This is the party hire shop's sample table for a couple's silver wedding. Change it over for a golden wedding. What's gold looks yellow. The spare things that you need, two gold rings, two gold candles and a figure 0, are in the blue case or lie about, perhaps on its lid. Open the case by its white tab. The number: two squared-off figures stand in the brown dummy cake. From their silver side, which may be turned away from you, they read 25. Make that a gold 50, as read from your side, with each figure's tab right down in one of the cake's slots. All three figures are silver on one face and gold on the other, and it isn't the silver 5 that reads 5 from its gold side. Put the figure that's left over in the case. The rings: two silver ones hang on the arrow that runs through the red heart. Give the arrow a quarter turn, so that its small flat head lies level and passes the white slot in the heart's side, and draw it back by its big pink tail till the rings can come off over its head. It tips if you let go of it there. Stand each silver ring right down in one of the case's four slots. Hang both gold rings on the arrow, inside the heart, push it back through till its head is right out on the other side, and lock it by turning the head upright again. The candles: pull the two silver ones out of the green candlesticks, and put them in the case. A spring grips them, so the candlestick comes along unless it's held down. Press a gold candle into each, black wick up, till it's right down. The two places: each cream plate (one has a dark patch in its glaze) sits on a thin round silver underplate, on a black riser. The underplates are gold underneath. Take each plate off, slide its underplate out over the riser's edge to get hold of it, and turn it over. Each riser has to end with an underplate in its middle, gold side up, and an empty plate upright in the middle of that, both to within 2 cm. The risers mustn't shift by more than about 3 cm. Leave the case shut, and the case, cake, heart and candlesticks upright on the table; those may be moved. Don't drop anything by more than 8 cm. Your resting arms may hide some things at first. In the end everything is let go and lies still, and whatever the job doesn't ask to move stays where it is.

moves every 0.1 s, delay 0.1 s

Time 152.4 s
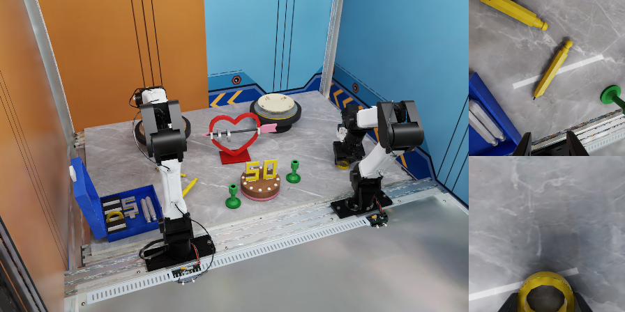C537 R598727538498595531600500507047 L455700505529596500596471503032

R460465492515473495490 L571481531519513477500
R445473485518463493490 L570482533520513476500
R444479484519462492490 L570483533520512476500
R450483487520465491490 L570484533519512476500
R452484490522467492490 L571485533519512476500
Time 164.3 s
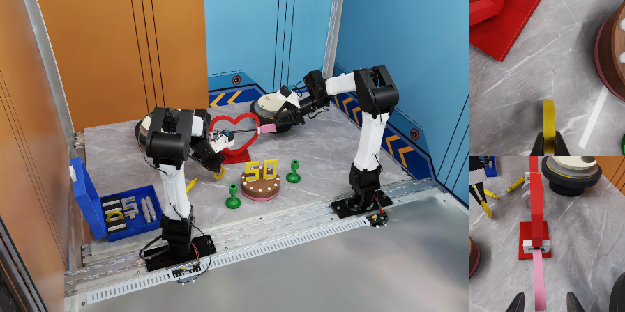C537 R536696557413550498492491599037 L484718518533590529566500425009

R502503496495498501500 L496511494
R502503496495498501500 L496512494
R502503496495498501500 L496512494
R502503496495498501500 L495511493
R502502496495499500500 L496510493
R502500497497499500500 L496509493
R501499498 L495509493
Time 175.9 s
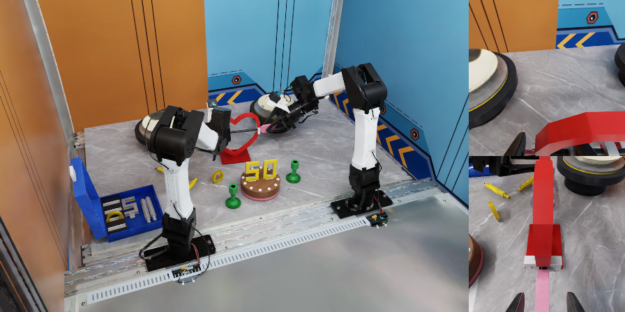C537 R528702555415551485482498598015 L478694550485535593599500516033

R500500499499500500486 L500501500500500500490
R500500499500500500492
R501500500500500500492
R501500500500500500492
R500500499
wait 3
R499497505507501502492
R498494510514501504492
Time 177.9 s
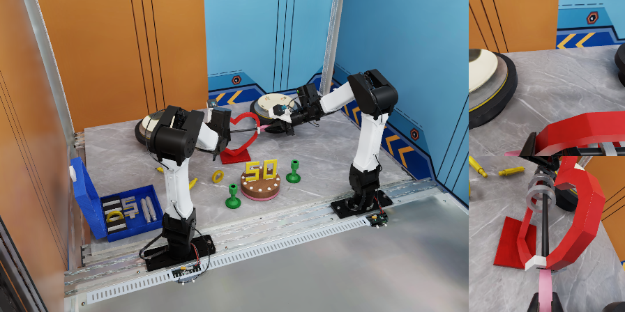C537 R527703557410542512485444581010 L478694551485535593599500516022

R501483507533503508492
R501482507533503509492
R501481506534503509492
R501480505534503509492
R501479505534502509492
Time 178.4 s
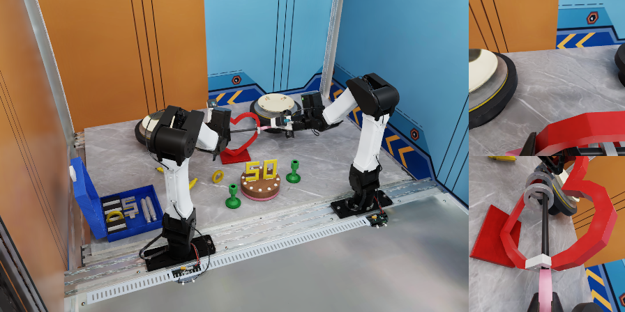C537 R527703557408529526490418556010 L478694551485535593599500516022

R500479504534502510492
R501480503534502510492
R501480502534502510492
R502483501532502509492
R502485500529502508492
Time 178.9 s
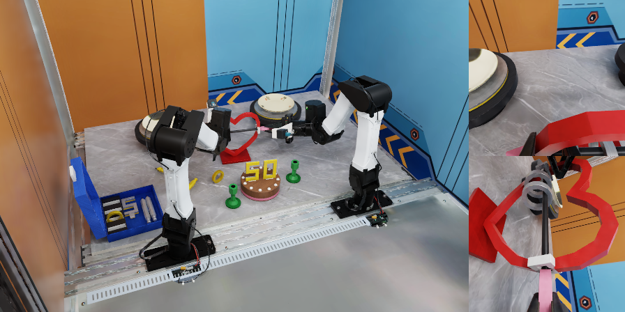C537 R527703558406514532495404528010 L478694550485535593599500516022

R503490499524502506492
R503495499520502504492
R505497499515501503492
R506498499510501502492
R513498500506502501492
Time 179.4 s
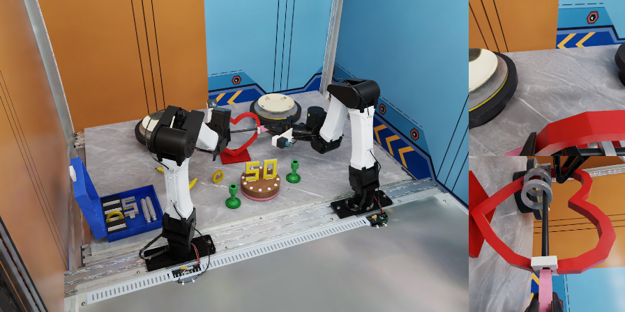C537 R527702558406506533498401510010 L478694550485535593599500516022

R521499502504502501492
R528499502503501500492
R532499503
R531499502
R528499500
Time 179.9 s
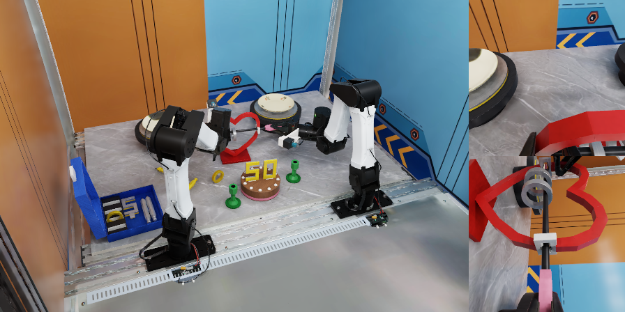C537 R536702560406504534498400507010 L478694550485535593599500516022

R524499499
R517498498
R514498497
R513498498
R514498498
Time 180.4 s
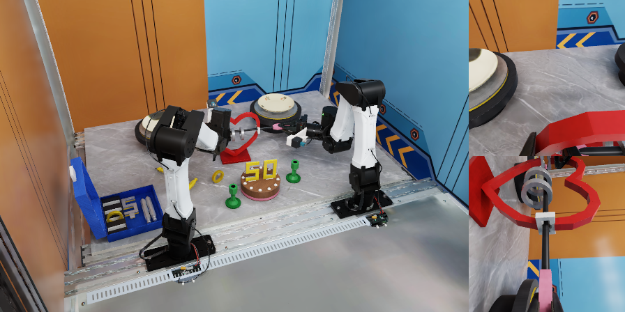C537 R540702561406504534498400507010 L478694550485535593599500516022

R515498498
R514499498
R514498497
R511498497
R509498496
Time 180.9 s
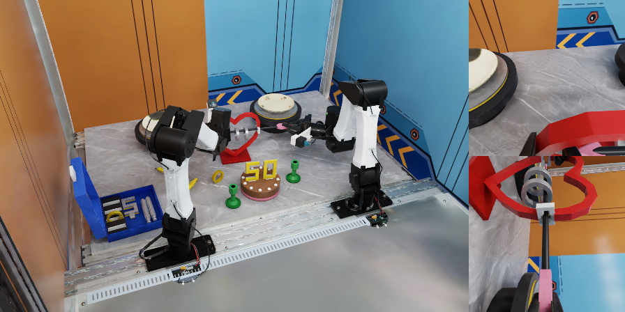C537 R544702561406504534498400507010 L478694550485535593599500516022

R506498496
R505498496
R505498496
R505498496
R505498496
R504498497
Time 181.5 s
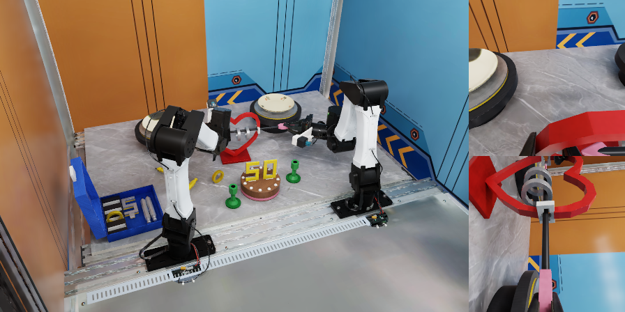C537 R545702561406504535498400507010 L478694550485535593599500516022

R501498497
R500498498
R500498498
R500498498
R500499498
R499499498
R499499498
R500498498
R500498498
R499498498
R499499498
R500498498
R500498498
R500499498
R499499498
R499498498
R499498498
R500498498
R500498498 L500500500500500500514
R500498498 L500500499500500500514
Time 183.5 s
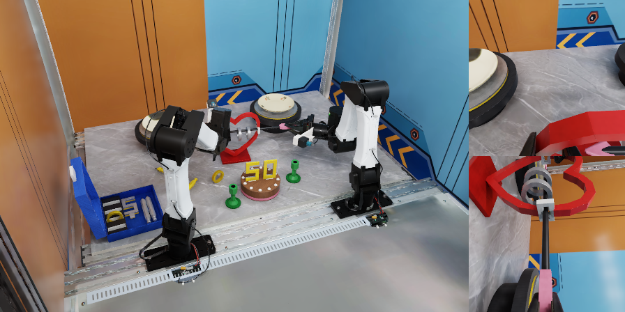C537 R546702561406504535498400508010 L478694550485535593599500516032

R499499498 L503495486502502500507
R499499498 L505490473503503499500
R499499498 L520489472501504498500
R500498498 L536483479500503497500
R500499498 L548492488497501497494
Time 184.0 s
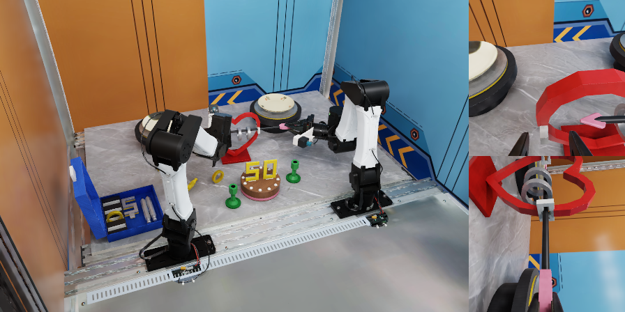C537 R546702561406504535498400508010 L483694543490536593599500511036

R500499498 L550502492494499498494
R499499498 L544506496495496498495
R499498499 L537510497496495499500
R499499499 L524508497497494500500
R500499499 L515502499499494500500
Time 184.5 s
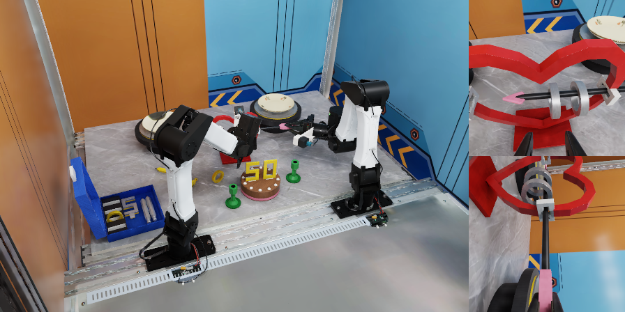C537 R546702561406504535498400508010 L504698540494542591600499507029

R500499499 L505496500500494499500
R499498498 L500494501501495499500
R499498498 L499494501501496499500
R499499499 L499495502501497500500
L500495502
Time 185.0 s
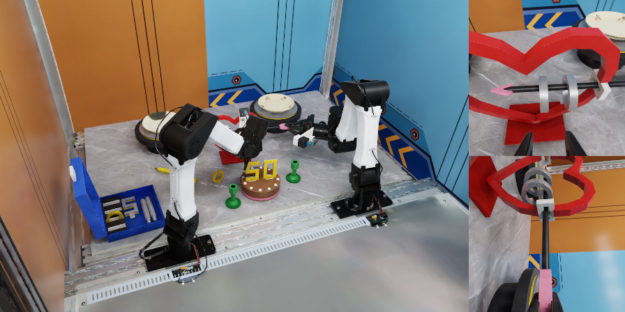C537 R546702561406504535498400508010 L505698539492542590600498510029

L500495502
L500495502
L500495502
L501495502
L501495502
L500497501
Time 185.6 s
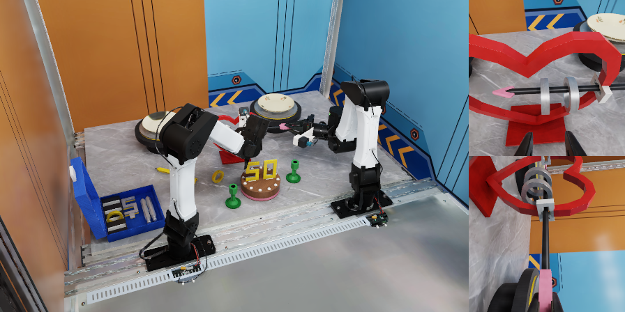C537 R546702561406504535498400508010 L505697540490541591599498511029

hold
hold
hold
hold
hold
L499503509500498500500
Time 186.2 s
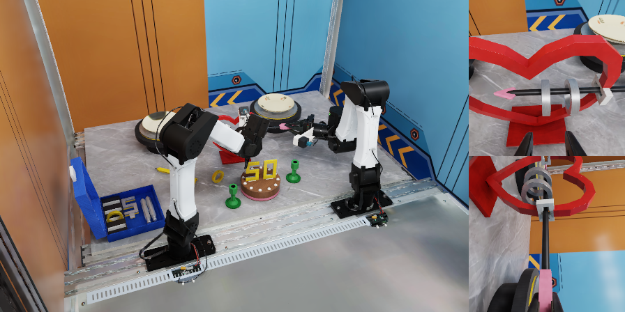C537 R546702561406504535498400507010 L505697540490541591599499512029

L497508518499497500500
L496512524499497501500
L493512526499496501500
L494507521500497500500
L497502516
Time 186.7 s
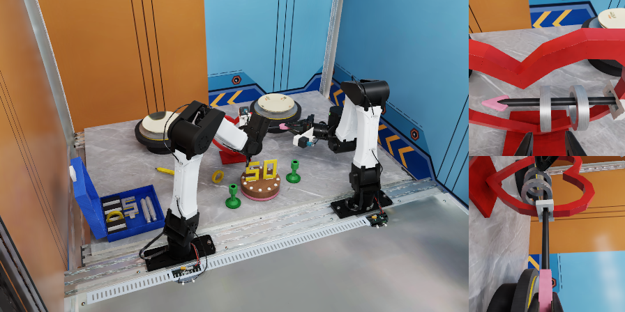C537 R546702561406504535498400507010 L504702547484543589599501517029

L499498510
L500497507
L500497505
L501498504
L500498504
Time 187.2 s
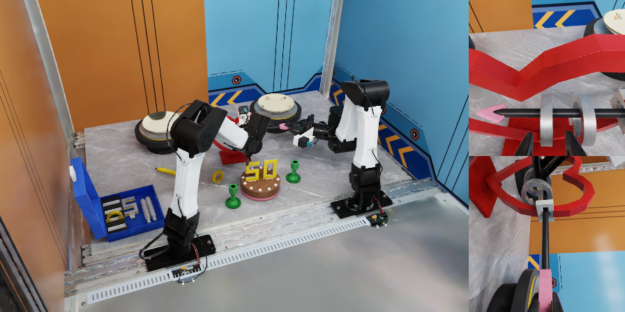C537 R546702561406504535498400507010 L504702549484543589598501518029

L500498504
L500498504
L500498504
L500498504
L501499503
L501500502
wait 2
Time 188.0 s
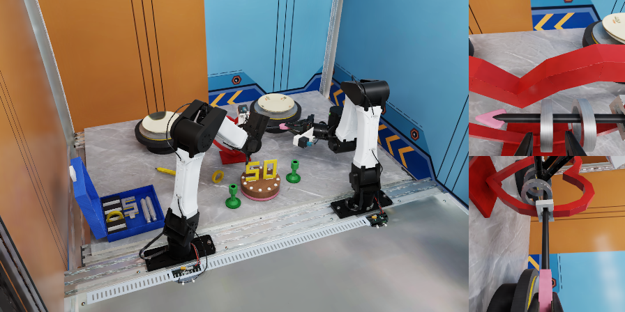C537 R546702561406504535498400507010 L504701549485542589598499517029

hold
hold
L500501500499500500471
L500501499499500500471
L500500499499500500490
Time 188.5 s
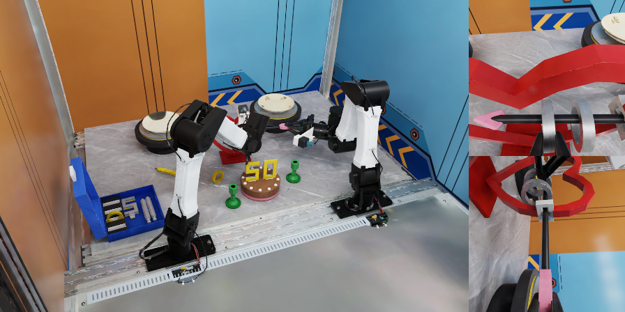C537 R546702561406504535498400507010 L504702550485542589599499517010

L500501499499500500491
L500501499499500500491
hold
L495495498500499500491
L490488497
L476488494
L463488492
L455490488
L456490488
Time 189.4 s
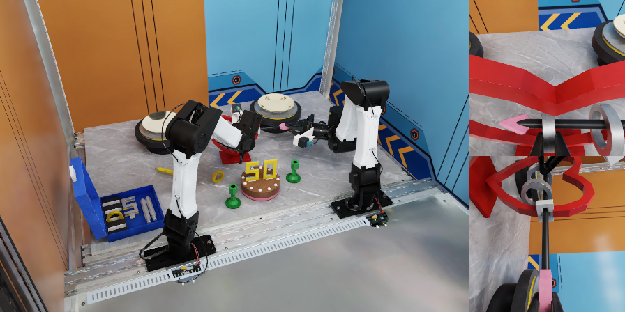C537 R546702561406504534498400507010 L495701549485544589598499517010

L463491487
L468491486
L491491474503501500491
L504491463503502499491
L502491457499502506491
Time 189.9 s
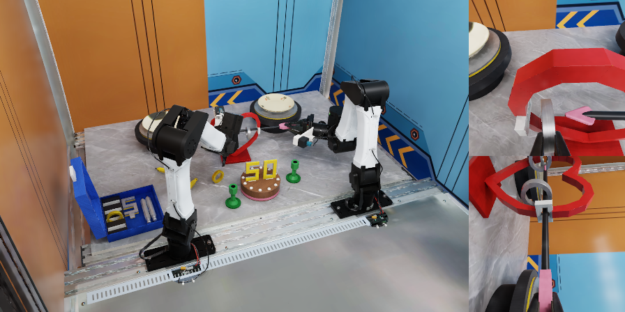C537 R546702561406504534498400507010 L486700540485544588599501517010

L493491457495500513491
L475494459489498522491
L461500459484497530491
L449506456478499535491
L443509453473501538491
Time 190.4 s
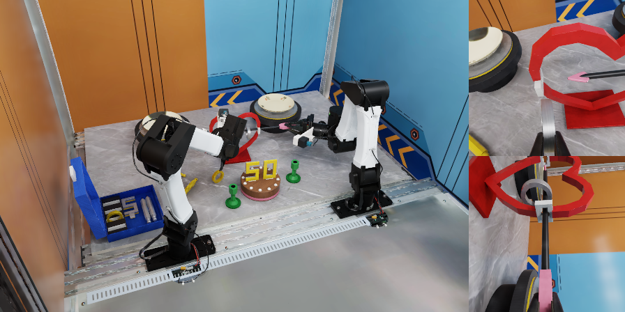C537 R546702561406504534498400507010 L481696529477548584596523514010

L434509450470502538491
L430510447468504537491
L428511446466506534491
L429513445464508532491
L433515447462511527491
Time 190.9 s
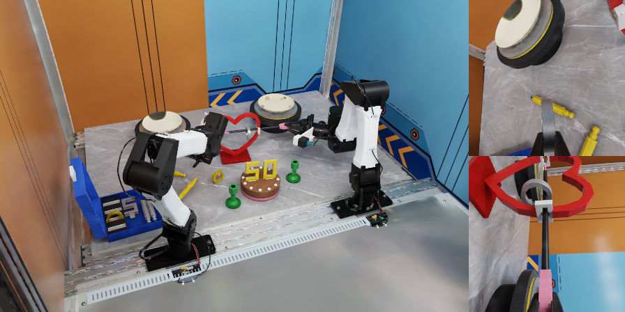C537 R546702561406504534498400507010 L454695515455560567580560499010

L437517448460513524491
L440517451460516519491
L444517453460518516491
L447516457460520512491
L451515461460522509491
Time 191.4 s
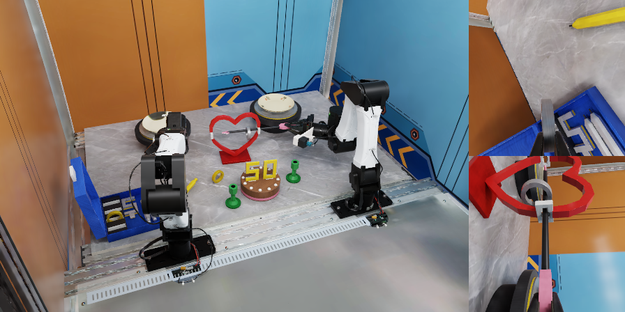C537 R546702561406504534498400507010 L425699498443572540563570465010

L452512467460525505491
L452508473460527502491
L455505482461530497491
L460505487461532494491
L476512494467528490491
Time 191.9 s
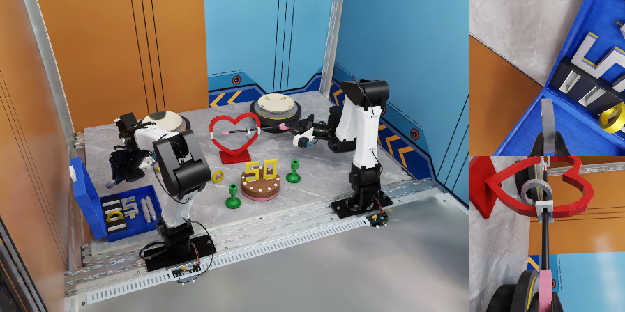C537 R546702561406504534498400507010 L401703487447584512549542424010

L490520497472523487491
L505524497479517487491
L511523494485511489491
L513516493490506492491
L512511494493504494491
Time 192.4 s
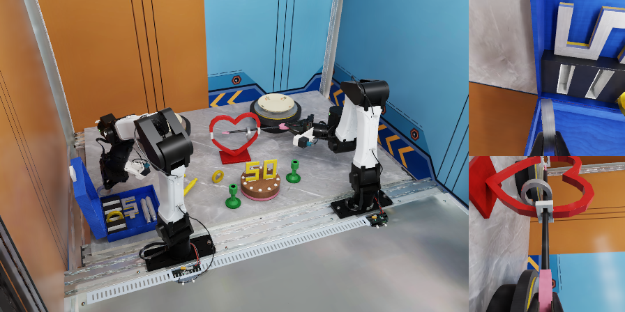C537 R546702561406504534498400507010 L397711488457590499536516408010

L511508495495502495491
L510505494496502496491
L510502495497501497491
L509502495498501497491
L509502495498501497491
L509502495498501497491
L510502495497501497491
L510502495498501497491
L509502494498501497491
L509502494498501497491
L510502495497501497491
L510502495498501497491
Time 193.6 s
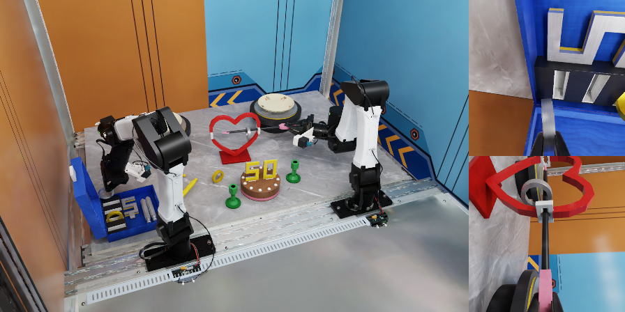C537 R546702561406504534498400507010 L398712488459591497535513407010

L510502495498501497491
L509502494498500497491
L510502495498501497491
L510502495498501497491
L510502495498501497491
L510502494498500497491
L510502494498500497491
L509502495498500497491
L508502495498500497491
L508501495498500497491
L508501496
L507501496
L507501497
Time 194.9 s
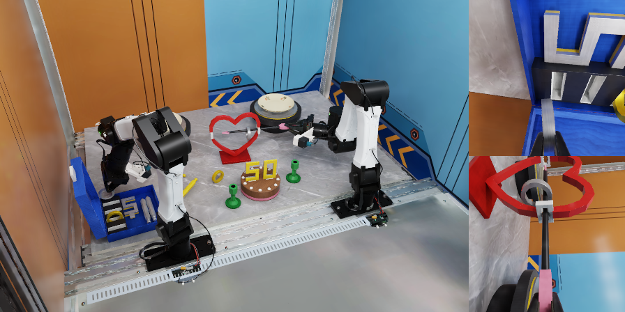C537 R546702561406504534498400507010 L398713487459591497535512407010

L506501497
L506501497
L506501497
L507501497
L506501497
L506501497
L505500498
L505500498
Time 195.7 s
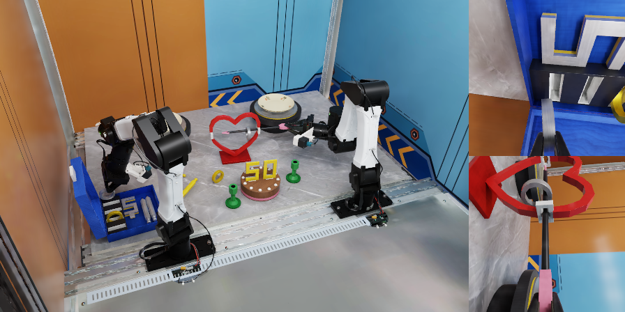C537 R546702561406504534498400507010 L399713487460592496535511407010

L505500498
L504500498
L504500498
L503500498
L503500499
L503500499
L503500499
L503500499
L503500498
L502500498
L501499499
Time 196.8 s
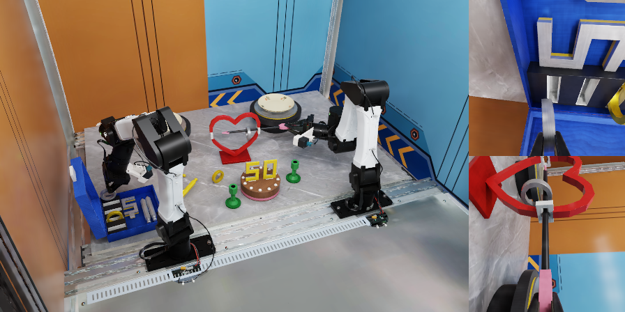C537 R546702561406504534498400507010 L399713487461592496535510407010

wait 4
L502503498500500500491
L504506497499500499491
L504507497
L503509497498500498491
L502512498497500497491
L501515499496500496491
L501517499495500496491
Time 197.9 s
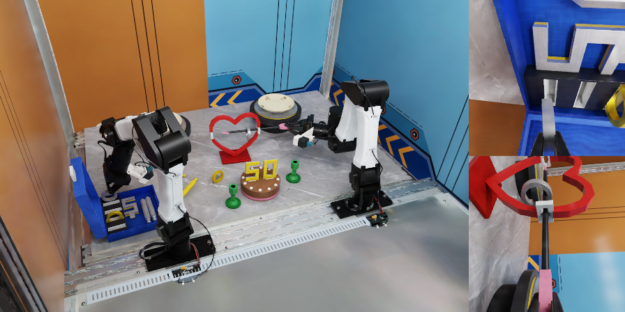C537 R546702561406504534498400507010 L400715486463593494535508407010

L500515500495500496491
L499511501497500498491
L498510502497500498491
L498510502497500498491
L498510501497500498491
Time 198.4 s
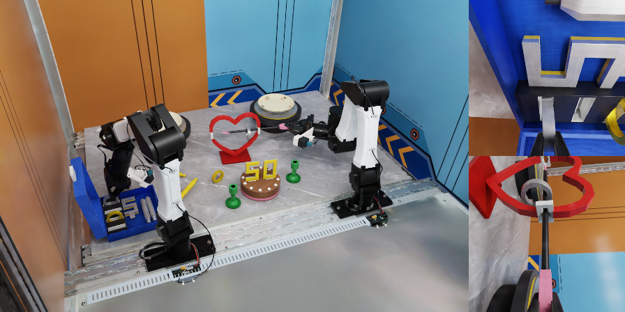C537 R546702561406504534498400507010 L400720486467594489535501406010

L499507501
L499504501
L499503500
L499503500
L499503500
L499503500
L499503500
L499503500
L499503500
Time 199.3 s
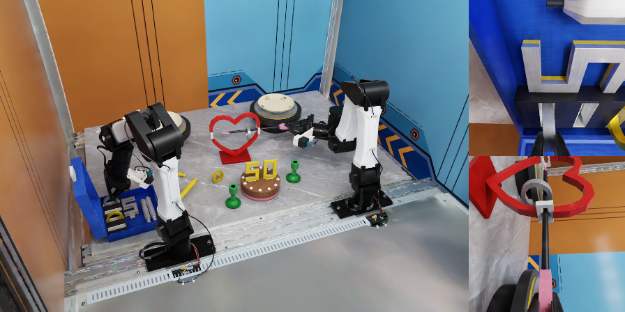C537 R546702561406504534498400507010 L400720486468594488535500406010

L499503500
L500503500
L500503500
L501503500
L501503500
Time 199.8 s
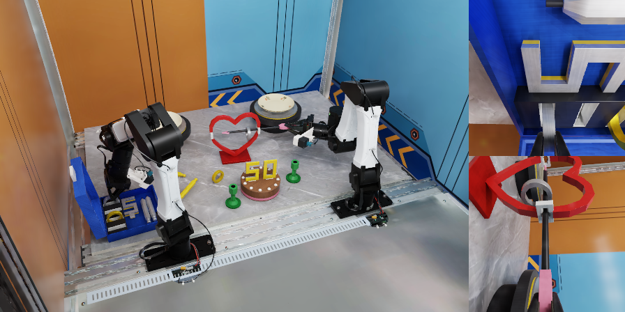C537 R546702561406504534498400507010 L400720487468594487535500406010

L500502500500500500517
L500502500500500500517
L500502500500500500514
hold
L506482501505502504500
L511466503510504509500
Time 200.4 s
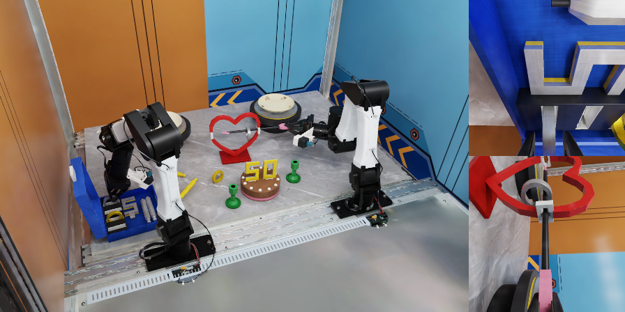C537 R546702561406504534498400507010 L400721487467594488535500406025

L530463512517499512500
L546468520521494514500
L558480525524487511500
L559486524525482508500
L556483523529477505500
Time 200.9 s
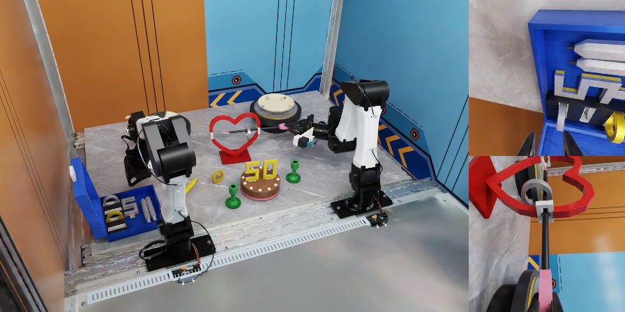C537 R546702561406504534498400507010 L420710497455588512531528409025

L554479523532475504500
L553477522534474501500
L551477522535474498500
L549474523536475494500
L549470527538476492500
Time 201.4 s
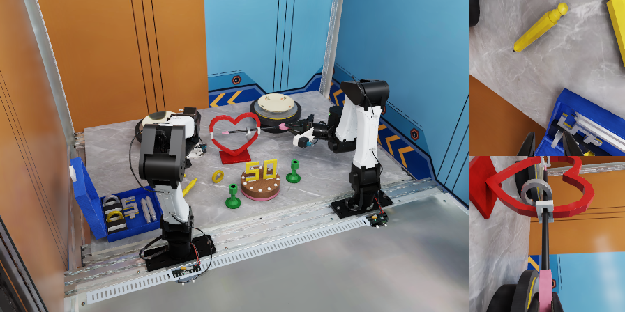C537 R546702561406504534498400507010 L449702509452580537547559435025

L551470532540477488500
L552472533540478485500
L553474535540479480500
L555473538541480477500
L557474541541482473500
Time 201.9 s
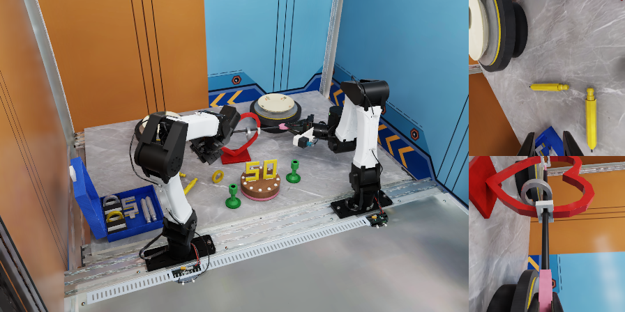C537 R546702561406504534498400507010 L473696519459569560569566470025

L559476542540483470500
L560480542539485466500
L561482543537487463500
L559485541535489462500
L557487540532490461500
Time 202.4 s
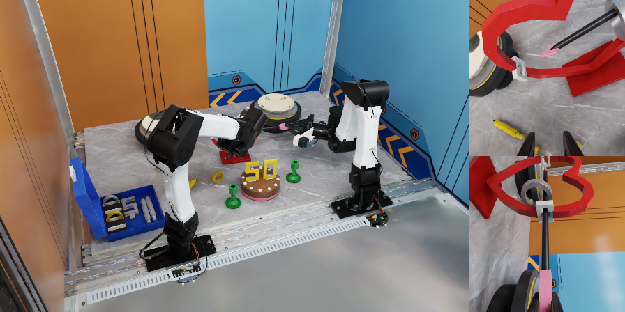C537 R546702561406504534498400507010 L495697529473559577589545497025

L550488535528491464500
L543489531524493466500
L534488526520494472500
L527487521517496476500
L520487516513497481500
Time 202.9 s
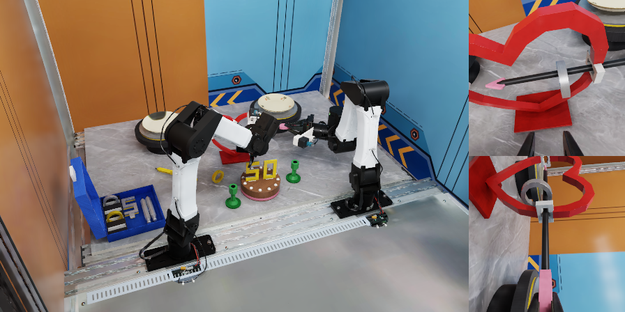C537 R546702561406504534498400507010 L510700538486548587599512509025

L516487512510498485500
L511488509508498490500
L508490506506499493500
L506490505505499495500
L504489505505499495500
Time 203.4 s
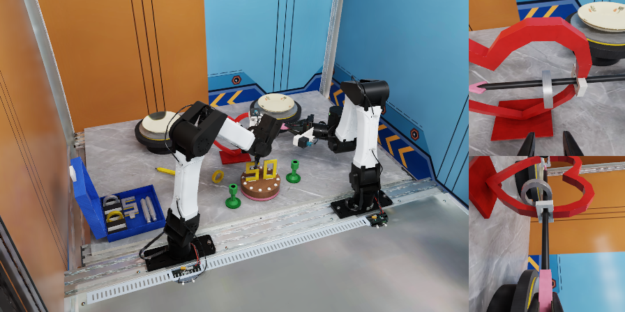C537 R546702561406504534498400507010 L513700540489545589599502511025

L503489505504499496500
L503490505504499496500
L503490504504500497500
L503490504504500497500
L503490504504500497500
L503490504504500497500
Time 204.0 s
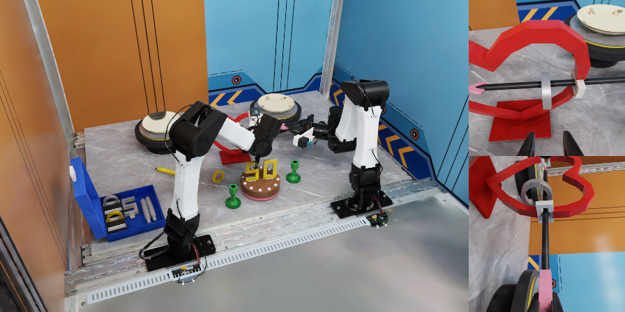C537 R546702561406504534498400507010 L513699540490544589599501511025

L503490504504500497500
L503491504504500498500
L503491504504499498500
L502491503504499498500
L502491504503499498500
L502491504504499498500
L502491504504499498500
L502491504504499498500
L502491504503499498500
L502491504503499498500
L501492503503499498500
L501492503503499498500
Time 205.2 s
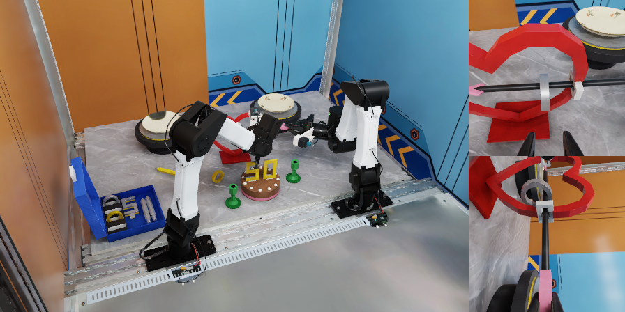C537 R546702561406504534498400507010 L514699540490544589599500511025

L501493503503499498500
L501493503503499498500
L501493503503499498500
L498496512503498499500
L496500521503497499500
L495504526502496500500
L493506528501495501500
L495503522501497501500
